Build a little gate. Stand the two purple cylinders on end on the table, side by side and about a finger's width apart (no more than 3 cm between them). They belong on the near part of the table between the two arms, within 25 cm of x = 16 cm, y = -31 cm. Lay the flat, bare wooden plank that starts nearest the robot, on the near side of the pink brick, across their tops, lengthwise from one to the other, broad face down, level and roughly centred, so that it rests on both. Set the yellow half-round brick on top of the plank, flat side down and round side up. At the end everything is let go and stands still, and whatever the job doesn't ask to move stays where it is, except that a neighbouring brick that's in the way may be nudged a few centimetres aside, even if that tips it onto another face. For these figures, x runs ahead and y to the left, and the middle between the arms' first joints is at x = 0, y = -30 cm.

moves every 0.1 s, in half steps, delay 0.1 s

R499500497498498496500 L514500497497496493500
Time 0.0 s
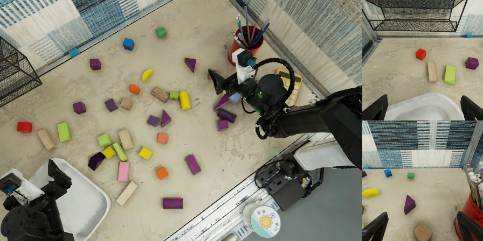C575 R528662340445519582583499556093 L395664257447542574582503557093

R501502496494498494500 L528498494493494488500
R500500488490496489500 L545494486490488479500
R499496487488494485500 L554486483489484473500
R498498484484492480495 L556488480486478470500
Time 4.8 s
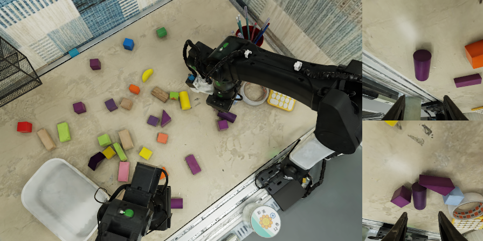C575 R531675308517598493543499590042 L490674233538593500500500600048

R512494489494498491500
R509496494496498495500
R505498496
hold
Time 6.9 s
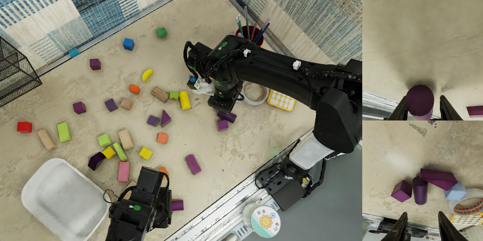C575 R532674307521597491543500591042 L490690232538593499502500600038

L501504503502500501494
L499502502502500501494
L497502501502500501494
L497500501500500500494
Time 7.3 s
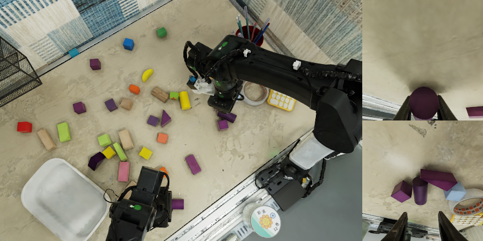C575 R532674307521597491543499591042 L490691232538593500502500600030

L497500501500500500494
L499500502500500500495
L500500500500500500495
L500478500500500500507
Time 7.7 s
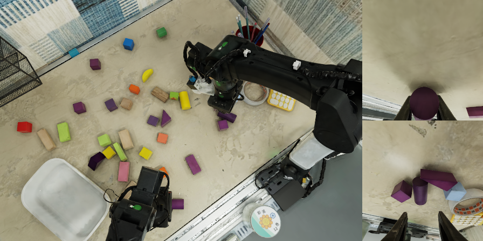C575 R532674307521597491542499591042 L490691232538593500502500600030

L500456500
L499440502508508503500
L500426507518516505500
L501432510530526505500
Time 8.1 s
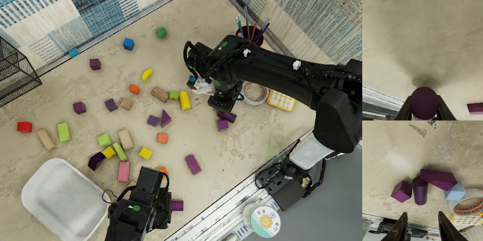C575 R532674307521597491542499591042 L489686232537593500504498600030

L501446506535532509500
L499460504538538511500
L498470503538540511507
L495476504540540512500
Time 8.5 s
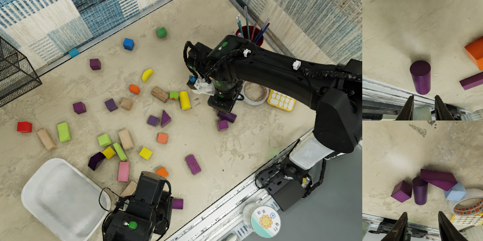C575 R532674307521597491542500591042 L489680232535593509518484597026

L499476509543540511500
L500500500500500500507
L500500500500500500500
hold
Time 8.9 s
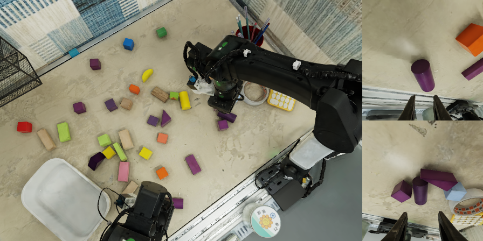C575 R532674307521597491542500591042 L488681230532594512532477592022

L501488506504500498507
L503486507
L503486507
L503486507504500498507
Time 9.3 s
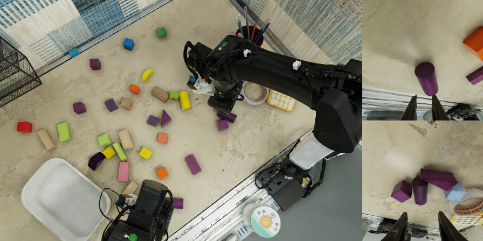C575 R532674307521597491542500591042 L488681230532594512532478592019

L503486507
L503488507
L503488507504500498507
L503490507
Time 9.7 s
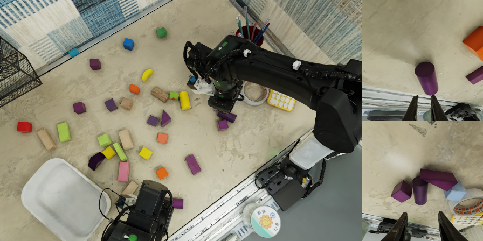C575 R532674307521597491542500591042 L488680230532594512532477592016

L503492507
L503494507503500499507
L501496503
hold
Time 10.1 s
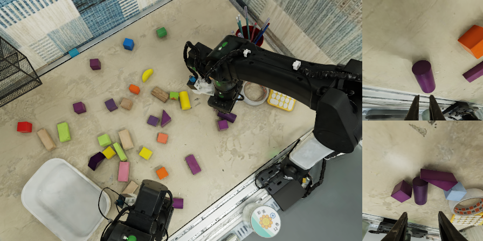C575 R532674307521597491542500591042 L488679231532594513531476592012

L500500500500500500507
hold
hold
L500502500500500500507
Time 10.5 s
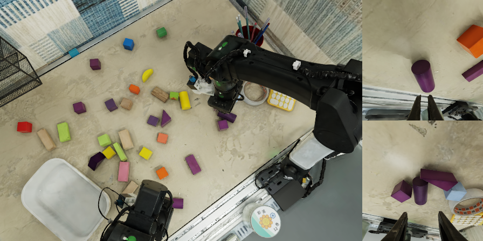C575 R532674307521597491542500591042 L488679231533594514531476592009

hold
hold
L500500500500500500507
hold
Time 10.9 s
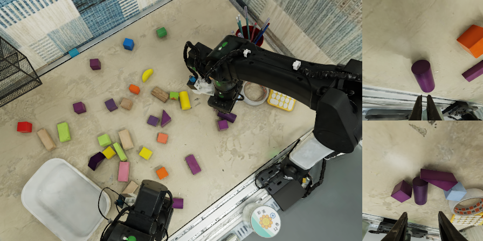C575 R532674307521597491542500591042 L488679231533594514531476592006

hold
L500502500500500500507
hold
hold
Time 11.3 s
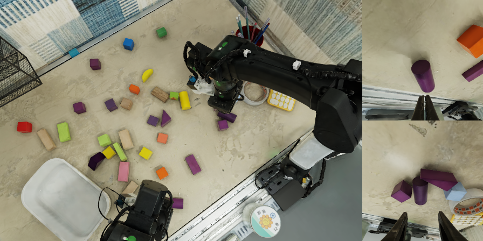C575 R532674307521597491542500591042 L488679231533594514531476592002

L500500500500500500507
hold
hold
L500500500500500500507
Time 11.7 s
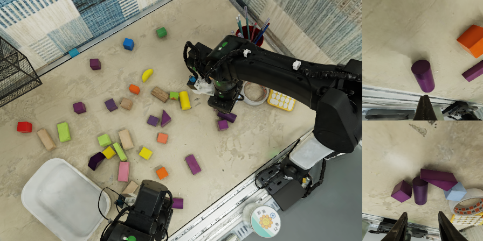C575 R532674307521597491542500591042 L488679231533594514531476592000

L501500503493492500530
L500502507484484499530
L500502512474474500535
L497506512467466500519
L497512505464466500510
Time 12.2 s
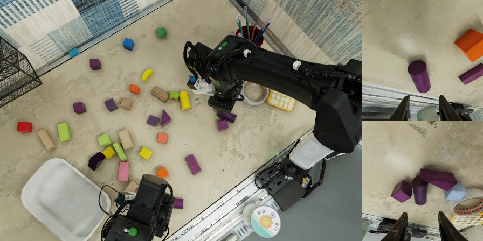C575 R532674307521597491542500591042 L488679233532594511525480595042

L496516499464466500500
L498526492471476500500
L499532487478484500500
L500536486486490500500
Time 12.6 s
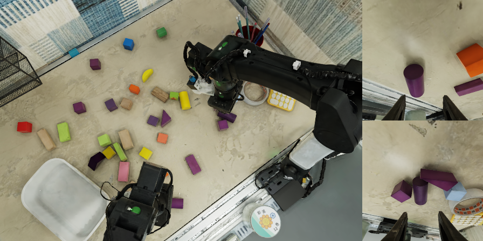C575 R532674307521597491542500591042 L488681236531595504512492599047

L499536487490494501500
L499538487491496499500
L497532486491496499500
L499530487493496500500
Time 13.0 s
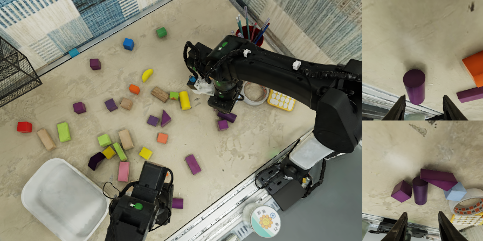C575 R532674307521597491542500591042 L489684236531595502511494599047

L499530487493496500500
L498532484492496502500
L498534484492498502500
L497532483492498502500
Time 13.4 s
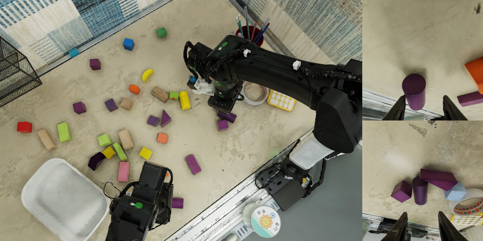C575 R532674307521597491542500591042 L489686236532595503510494599047

L498526484492498502500
L497522483492498502500
L497520483492498502500
L498518482492498502500
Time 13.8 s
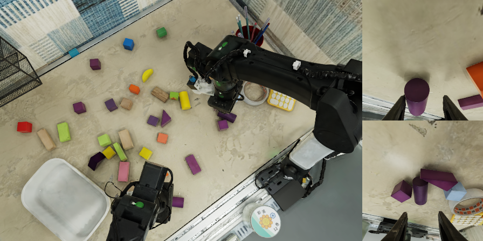C575 R532674306521597491542500591042 L489687236532595503510493599047

L498518482492498502500
L496518481489498502500
L497516483492498502500
L498510489494498501500
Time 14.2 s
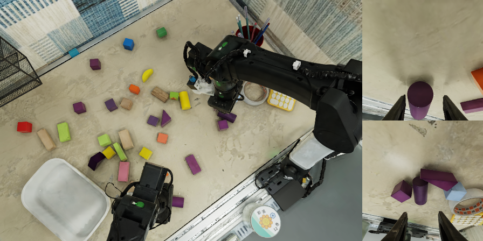C575 R532674306521597491542500591042 L488689235531595502510495599047

L500504493
hold
hold
hold
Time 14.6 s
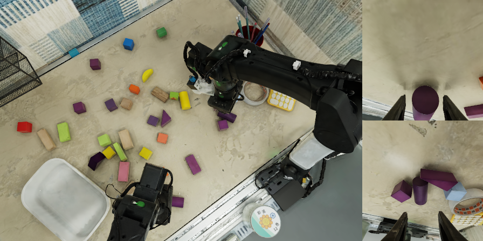C575 R532674307521597491542500591042 L488690234531595500509497600047

L500504500496500499500
L499508497493502500500
L501508498494502501495
L501500503497502501495
L501494506501502498494
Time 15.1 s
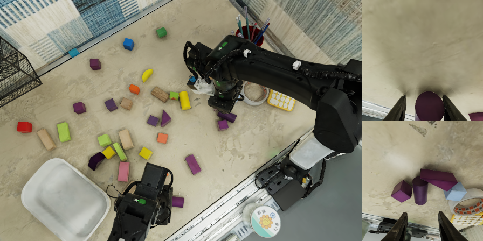C575 R532674307521597491542500591042 L488692233530595497508501600044

L501494506501502498494
L500494507501502498494
L500494507503502499494
L500494507503502499494
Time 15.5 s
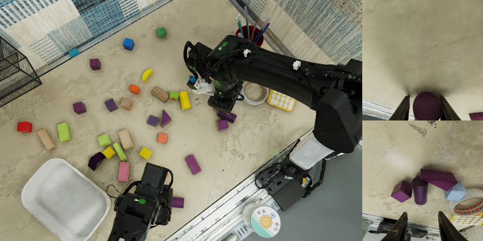C575 R532674307521597491542500591042 L488692233531595497509501600035

L501494506502502501494
L499496504500500500494
L501498503500500500494
L500500500500500500495
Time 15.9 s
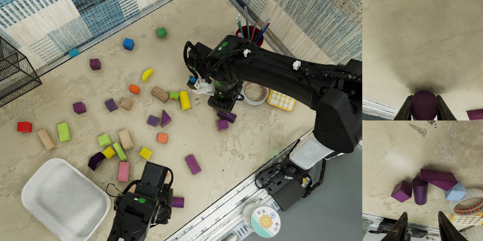C575 R532674307521597491542500591042 L488691234531595497509500600030

L500500500500500500495
R497506498 L500480500500500500507
R495512497 L500458500
R495512497 L501442503509508501500
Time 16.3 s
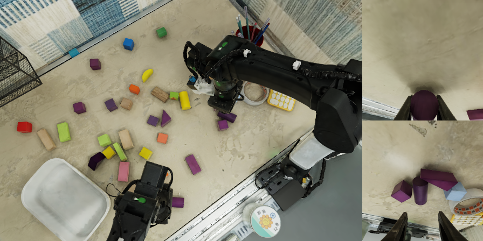C575 R532675306521597491542500591042 L488690234530595496509501600030

R496510499 L501432506518516502500
R496506502 L502440504527526506500
R496506502 L501452506535532509500
R497506501 L502468508538536511500
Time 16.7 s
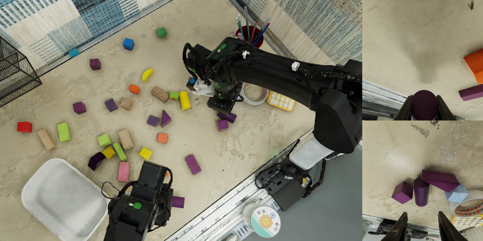C575 R532675306520597491542499591042 L489681235531595503518491598030

R499506502 L499476509540538512500
R500504500 L498486511542538513500
R501504498 L498486513544538512500
R501504498 L501484520547538512500
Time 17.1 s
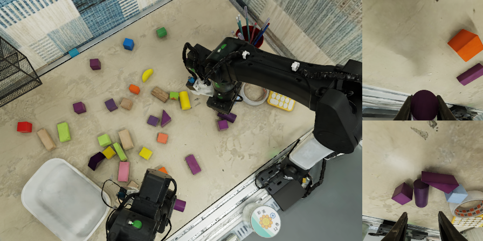C575 R532675306520598492542499591042 L489678235528595513536477590030

R501504498 L504482524548538510500
R501504498 L504480527550540511500
L506480528551540510500
L505478529551540510500
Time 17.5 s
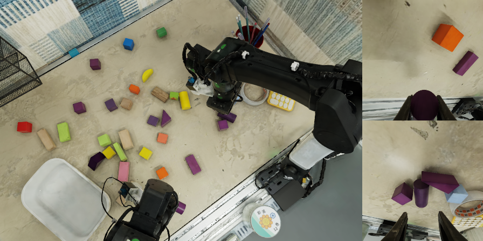C575 R532675306520598491542499591042 L488677236528593523551465579030

L506476530554540509500
L508474532554540509500
L511472531554540509500
L511470534554540509500
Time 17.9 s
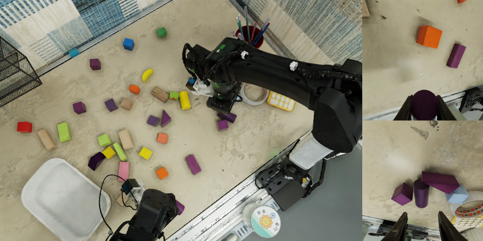C575 R532676306521597491542499591042 L488676237531588536568453557030

L513468535555540507500
L514466533557540508500
L514464533556542506500
L517460533556542506500
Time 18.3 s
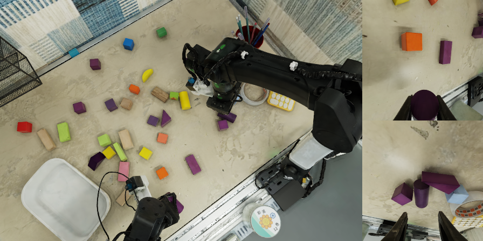C575 R532676306521597491542499591042 L488675239534583545578449536030

L516460534557542504500
L517458533557542504500
L516456530558542502500
L516456527558544502500
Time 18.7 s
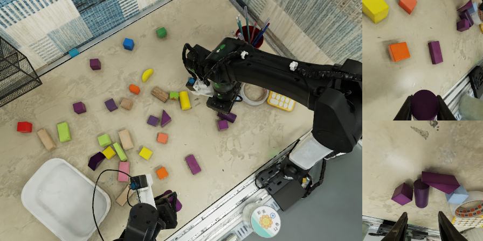C575 R532676306521597491542499591042 L489673242541575552585448508030

L516458523561544502500
L513462516561544502500
L515464510561546502500
L512462508563546503500
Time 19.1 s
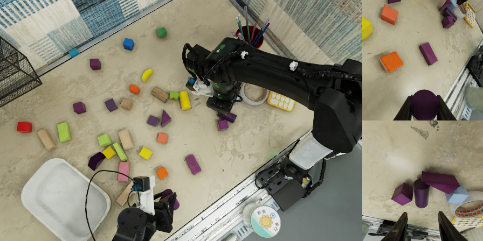C575 R532676306521597491542499591042 L488674242550566556585451483030

L513460506564548501500
L515460503565548502500
L516460501565548502500
L516462498564550504500
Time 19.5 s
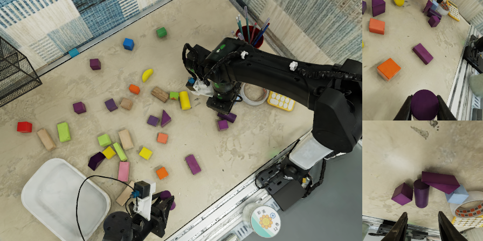C575 R532676306521597491542499591042 L487674242558557558581457461030

L514464497564550504500
L513466494564550504500
L514468490566550505500
L513468487566550505500
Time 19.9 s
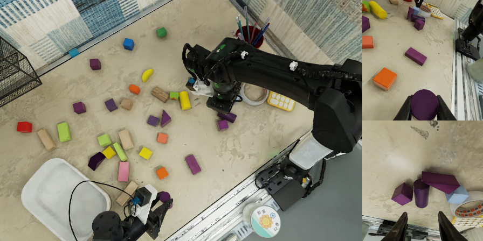C575 R532676306521597491542499591042 L487674241569547555571470436030

L512470486566550505500
L510482488565550507500
L507496486562548507500
L505502492552536505500
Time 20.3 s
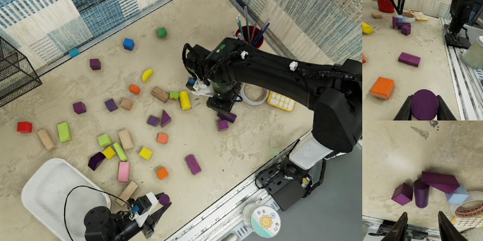C575 R532676306521597491542499591042 L487676240577540549559483421030

L506496499544526502500
L506488506538516501500
L503484509532512499500
L502486508527508499500
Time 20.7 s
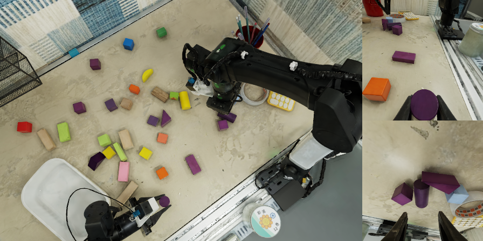C575 R532676306521597491542499591042 L487680239582536545551492414030

L503490507523508498500
L504492505520506499500
L503488502520506499500
L503488502517504499500
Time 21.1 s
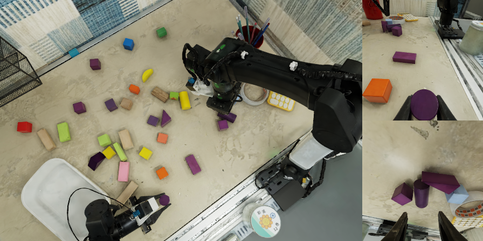C575 R532676306521597491542499591042 L487681240583534545549494413030

L503492499514504500500
L503492499514504500500
L502492497513504499500
L502492497510502499500
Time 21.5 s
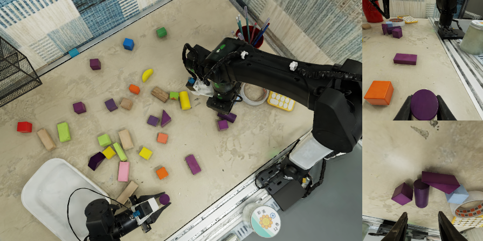C575 R532676306521597491542499591042 L487681241583533545549497413030

L502492497510502499500
L502492497509502501500
L502492497509502501500
L502492497507502500500
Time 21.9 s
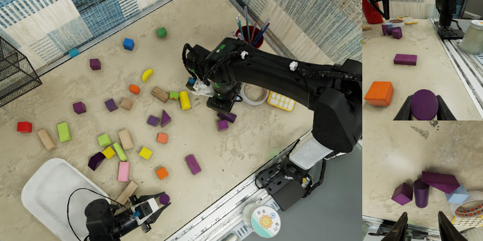C575 R532676306521597491542499591042 L487681241583532545548498413030

L502492497507502500500
L501492498
L502492501
L502494501
